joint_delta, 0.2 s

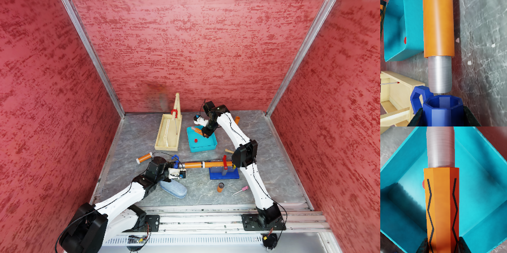R joints 24 151 158 -86 -10 -29, 473 -52 103, 12 23 -96, 81 -58 -4, 28. L joints -29 61 21 1 5 69, 261 140 82, 63 -45 -63, -71 0 -70, 37. Camera -116 51 888, 64 0 -77, -1 -100 0

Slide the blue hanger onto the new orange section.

R500505491505500499472 L500500500500500500463
